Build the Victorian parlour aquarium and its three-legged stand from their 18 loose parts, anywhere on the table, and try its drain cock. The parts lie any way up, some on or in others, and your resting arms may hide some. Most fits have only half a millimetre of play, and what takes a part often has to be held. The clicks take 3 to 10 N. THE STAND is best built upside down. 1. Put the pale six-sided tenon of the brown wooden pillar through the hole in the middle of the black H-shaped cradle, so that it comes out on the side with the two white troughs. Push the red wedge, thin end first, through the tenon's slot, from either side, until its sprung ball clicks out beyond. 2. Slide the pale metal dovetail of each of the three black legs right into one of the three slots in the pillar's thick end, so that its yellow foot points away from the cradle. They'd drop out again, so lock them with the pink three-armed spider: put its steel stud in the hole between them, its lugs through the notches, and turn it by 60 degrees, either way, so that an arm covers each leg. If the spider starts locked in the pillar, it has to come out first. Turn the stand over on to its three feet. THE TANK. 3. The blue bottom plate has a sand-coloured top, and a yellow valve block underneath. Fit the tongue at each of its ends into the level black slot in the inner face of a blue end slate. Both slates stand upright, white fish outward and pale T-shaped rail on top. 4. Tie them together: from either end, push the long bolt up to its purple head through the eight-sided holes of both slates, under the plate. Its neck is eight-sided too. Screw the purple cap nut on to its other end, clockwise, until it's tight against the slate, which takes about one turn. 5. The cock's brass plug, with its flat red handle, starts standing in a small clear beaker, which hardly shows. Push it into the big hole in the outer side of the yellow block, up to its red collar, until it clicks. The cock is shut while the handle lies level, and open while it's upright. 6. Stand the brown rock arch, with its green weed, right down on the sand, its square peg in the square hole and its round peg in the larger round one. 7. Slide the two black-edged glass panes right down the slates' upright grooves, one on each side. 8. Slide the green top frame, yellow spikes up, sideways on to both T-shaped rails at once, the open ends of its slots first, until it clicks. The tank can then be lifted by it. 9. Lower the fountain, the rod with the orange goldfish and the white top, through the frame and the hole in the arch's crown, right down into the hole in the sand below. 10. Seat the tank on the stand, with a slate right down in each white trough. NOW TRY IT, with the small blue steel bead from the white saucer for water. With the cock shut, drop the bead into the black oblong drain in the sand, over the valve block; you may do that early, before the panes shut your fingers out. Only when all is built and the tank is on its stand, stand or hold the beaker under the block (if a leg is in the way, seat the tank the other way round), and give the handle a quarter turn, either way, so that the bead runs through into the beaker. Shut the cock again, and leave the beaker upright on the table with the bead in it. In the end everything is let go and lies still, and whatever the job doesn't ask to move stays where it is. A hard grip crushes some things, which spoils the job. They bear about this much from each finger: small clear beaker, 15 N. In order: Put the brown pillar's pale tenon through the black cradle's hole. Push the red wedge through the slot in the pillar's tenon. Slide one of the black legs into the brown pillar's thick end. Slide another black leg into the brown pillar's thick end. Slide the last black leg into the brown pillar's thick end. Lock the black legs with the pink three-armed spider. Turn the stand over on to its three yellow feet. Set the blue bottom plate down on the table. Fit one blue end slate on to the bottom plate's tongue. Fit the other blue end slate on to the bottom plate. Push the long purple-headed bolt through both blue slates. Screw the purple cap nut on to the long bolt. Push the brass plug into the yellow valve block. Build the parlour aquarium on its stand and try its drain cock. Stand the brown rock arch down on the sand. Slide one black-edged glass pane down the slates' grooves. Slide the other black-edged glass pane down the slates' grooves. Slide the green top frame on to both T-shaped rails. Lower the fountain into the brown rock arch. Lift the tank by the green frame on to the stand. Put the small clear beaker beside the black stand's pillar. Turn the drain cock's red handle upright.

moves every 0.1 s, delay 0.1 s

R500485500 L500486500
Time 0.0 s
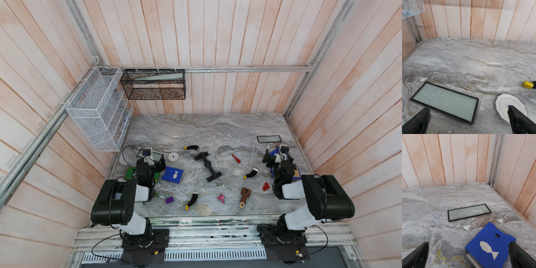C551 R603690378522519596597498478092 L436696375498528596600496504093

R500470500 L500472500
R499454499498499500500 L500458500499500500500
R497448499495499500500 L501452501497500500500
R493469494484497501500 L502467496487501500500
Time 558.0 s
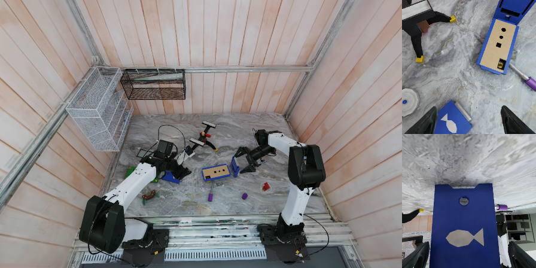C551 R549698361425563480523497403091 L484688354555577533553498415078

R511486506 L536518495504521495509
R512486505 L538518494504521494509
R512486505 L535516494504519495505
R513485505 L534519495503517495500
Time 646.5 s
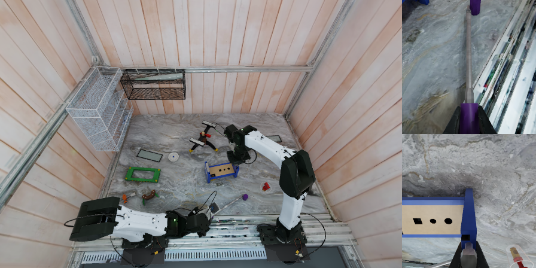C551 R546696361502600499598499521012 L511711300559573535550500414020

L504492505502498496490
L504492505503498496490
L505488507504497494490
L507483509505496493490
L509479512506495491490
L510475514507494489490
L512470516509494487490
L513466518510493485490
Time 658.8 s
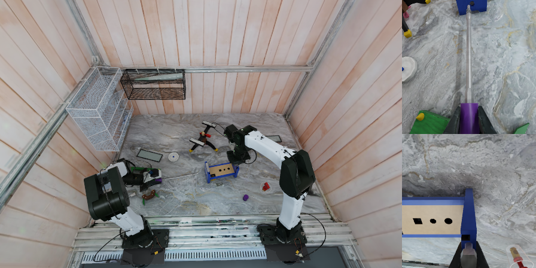C551 R546696361502600499598499521012 L447707344574563522518514403020

L523500489490497485490
L523500487490497485490
L521499485489497484490
L519498484488497485490
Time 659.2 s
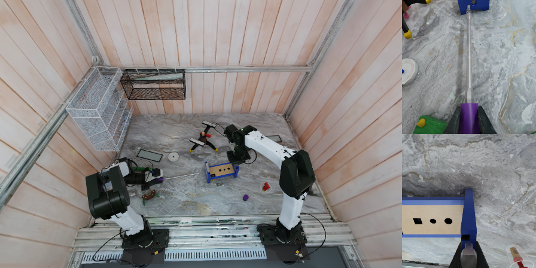C551 R546696361502600499598499521012 L449708346574563523517515403020

L519497483488497485490
L519496483489497485490
L519496482489497485490
L519496482489498485490
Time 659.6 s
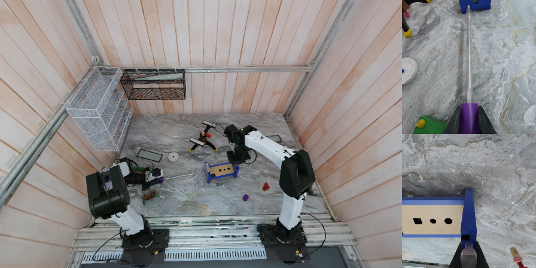C551 R546696361502600499598499521012 L449709346574563523518515403020

L519495482488498485490
L519495482489498485490
L519495482489498485490
L519495482489498485490
L519495482489498485490
L519495482489498485490
L517494484489498486490
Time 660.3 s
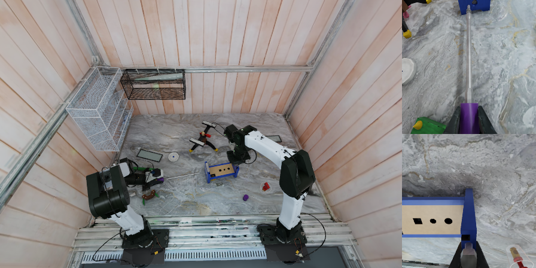C551 R546696361502600499598499521012 L450709344576561522519512403020

L513493488491498489490
L509493493494498492490
L507494495496499494490
L506495495497499494490
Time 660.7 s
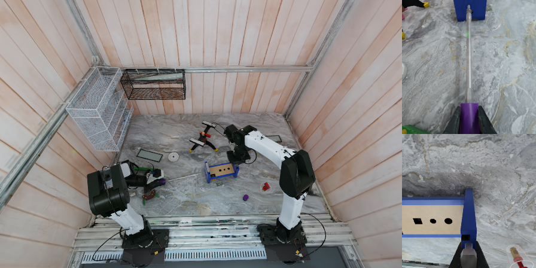C551 R546696361502600499598499521012 L452709343579558520520506402020

L505495495497499495490
L505496495497499495490
L505496495497499495490
L505496495497499495490
L505496495497499495490
L505496495497499496490
L505496495497499496490
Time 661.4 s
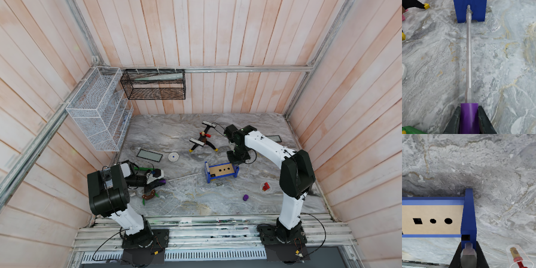C551 R546696361502600499598499521012 L452708342579557520520506402020

L504496496497499496490
L503496497498500497490
L503496497498500497490
L502497498498500497490
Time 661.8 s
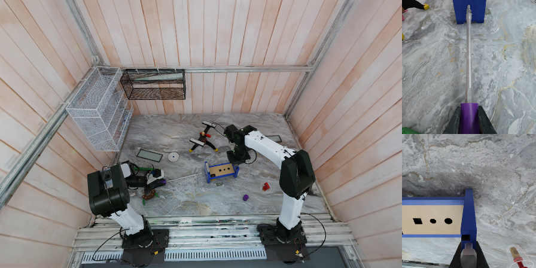C551 R546696361502600499598499521012 L453708342580557520521504402020

L502497499499500497490
L502497499
L502496499
L502496500
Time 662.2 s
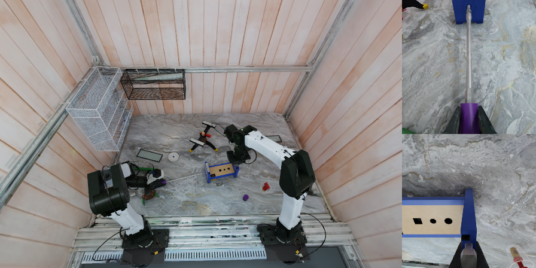C551 R546696361502600499598499521012 L453709342581556519521503402020

L502496500
L502496499
L502496500
L502496499
L502497500499499499490
L502498500499499500490
L502499501499499501490
L502500501500499503490
L501501502500500504490
L500501502500500505490
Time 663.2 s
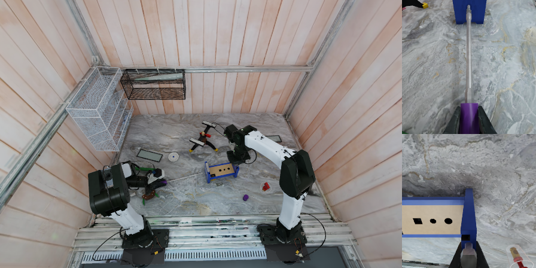C551 R546696361502600499598499521012 L454709342580556519522501402020

L500503502500500505490
L501503503500499505490
L502504502500499505490
L502504502501499504490
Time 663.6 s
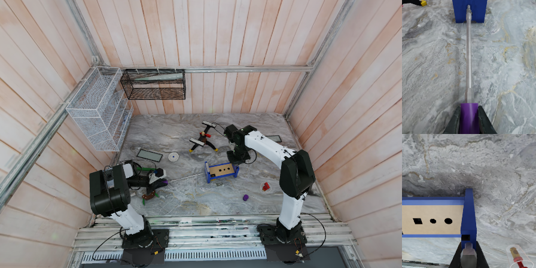C551 R546696361502600499598499521012 L455710342580558518522501402020

L500503503501499504490
L498501503501500504490
L497500503502500504490
L497499502502500503490
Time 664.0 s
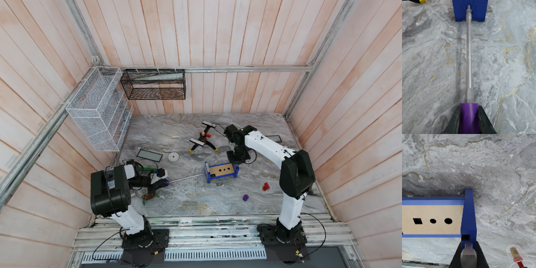C551 R546696361502600499598499521012 L456711342579559518522500402020

L497499502502500503490
L497499501501500503490
L497499501501500503490
L497499501501500503490
L497499501501500503490
L497499501501500503490
L498499501501500503490
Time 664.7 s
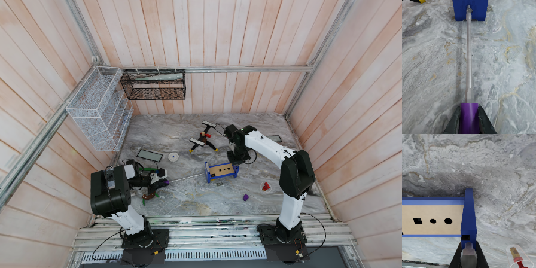C551 R546696361502600499598499521012 L456711342579559518522501402020

L498499501
hold
hold
hold
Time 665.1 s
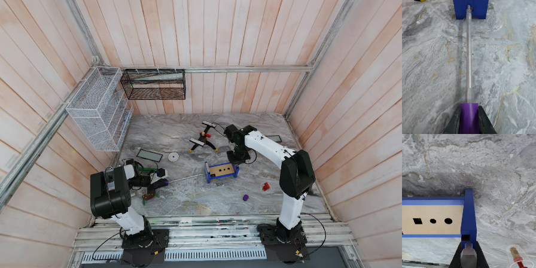C551 R546696361502600499598499521012 L455711342577561519522502402020

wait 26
L501501501
L503503502500501501490
L503504503
L503505504500501502490
L500505505
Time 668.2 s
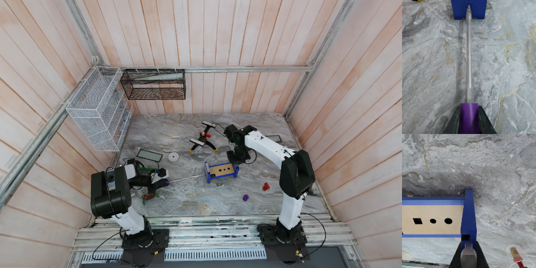C551 R546696361502600499598499521012 L456711342577561517521502402020

L499504504
L498504503
L499504502
L499504502
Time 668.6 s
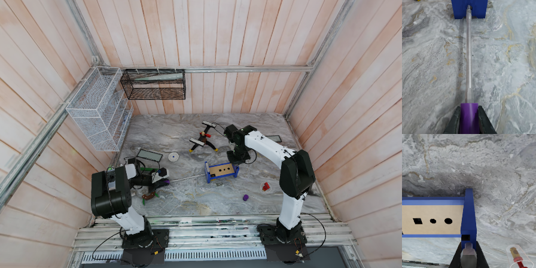C551 R546696361502600499598499521012 L457711343577562517520502402020

L499504502
L499504502
L499504502
L499504501
L499504501
L499504501
L499504501
L499504501
L499504501
L500504500
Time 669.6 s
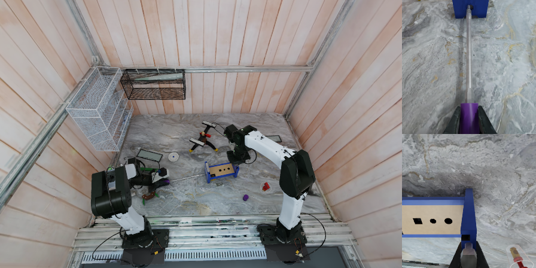C551 R546696361502600499598499521012 L457711344576562518520503402020

L500503500
L500502499
L500502499
L500502499
L501503498
L501504498499501500490
L501504497
L502505497
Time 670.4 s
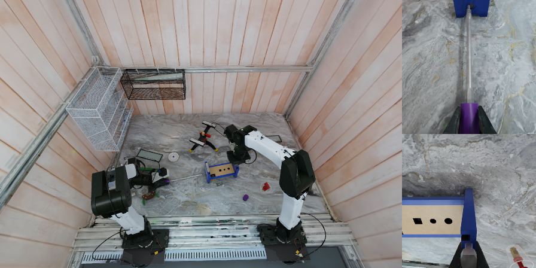C551 R546696361502600499598499521012 L456711344576562518520503402020

L502504497
L502504497
L501504497
L501504496
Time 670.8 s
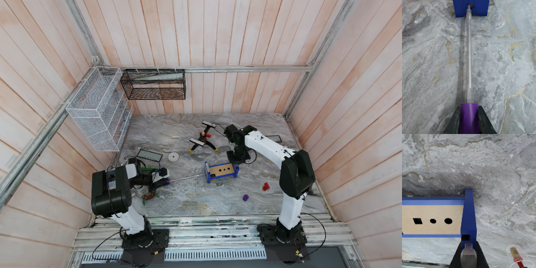C551 R546696361502600499598499521012 L457712344576562518520504402020

L501504496
L501504496
L501504496
L501504496
L501503496
L501502496
L501501497
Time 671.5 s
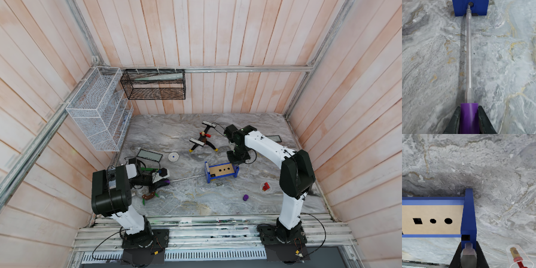C551 R546696361502600499598499521012 L457712344576562517520503402020

L500501498
L500501498
L500501498
L500501498
L500501498
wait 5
L502500501500502500490
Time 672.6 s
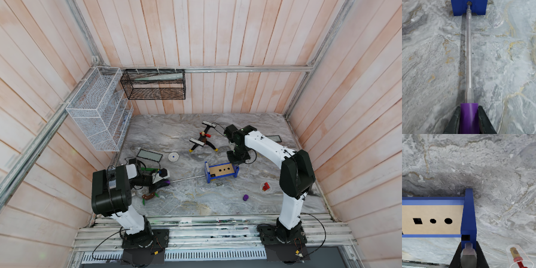C551 R546696361502600499598499521012 L457713343576562517520503402020

L503499502
L504499504500503500490
L504497507501503501490
L503496509501503501490
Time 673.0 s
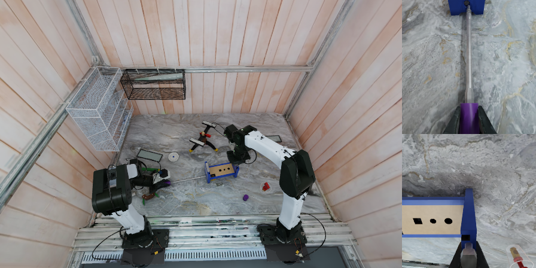C551 R546696361502600499598499521012 L458713343577562514517501402020

L503495510502503501490
L503496509
L503496507
L503496506
